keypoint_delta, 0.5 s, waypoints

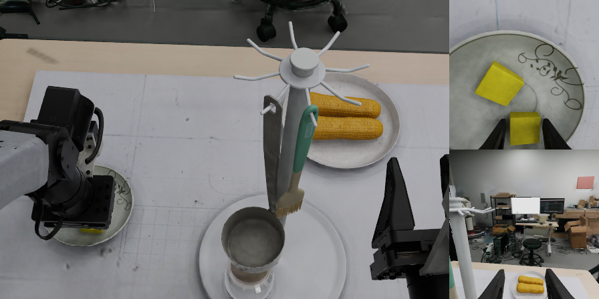R 175 471 281, -6 -19 98, 100 0 7, 46. L -190 795 395, 8 99 15, 99 -7 -7, 42. Camera 818, 0 84 54, 100 0 0

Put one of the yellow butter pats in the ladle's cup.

R501500500505500501496500500 L498506496489501501511499499
